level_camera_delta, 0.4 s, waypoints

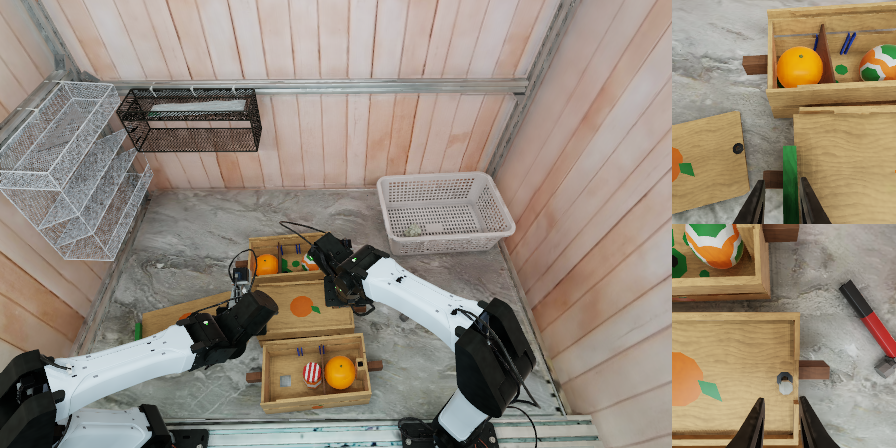R 24 757 402, -4 94 33, 100 1 8, 26. L -204 772 382, -7 68 73, 100 3 6, 23. Camera 882, 0 77 63, 100 0 0

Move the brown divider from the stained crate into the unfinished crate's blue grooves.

R524462453503497516501 L531448561466501497492
